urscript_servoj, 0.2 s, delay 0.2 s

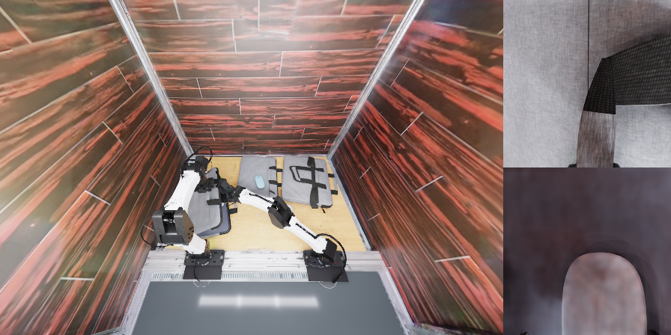R joints 60 158 142 -33 -5 49, 330 280 35, 25 60 -76, 29 -80 -53, 71. L joints 0 89 81 -72 -2 -12, 306 317 183, 16 4 -99, 21 -98 -1, 17. Camera -118 52 907, 63 1 -78, 1 -100 -1
servoj([1.0469, 2.7663, 2.4798, -0.5749, -0.0818, 0.8504]) # right
rq_move(65) # right
servoj([0.0061, 1.5500, 1.4066, -1.2505, -0.0379, -0.2048]) # left
rq_move(209) # left

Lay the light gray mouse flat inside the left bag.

servoj([1.0378, 2.6167, 2.2884, -0.5540, -0.0869, 0.8457]) # right
rq_move(62) # right
rq_move(255) # left
